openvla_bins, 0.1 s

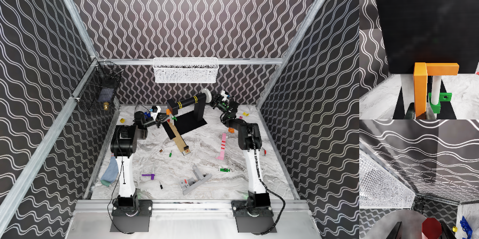R 207 -168 1035, -71 -67 21, -14 43 89, 40. L -85 -27 984, 89 -36 29, 46 69 -56, 10. Camera 900, 0 -63 -78

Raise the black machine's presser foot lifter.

128 130 135 124 129 129 109 128 128 128 128 128 128 7
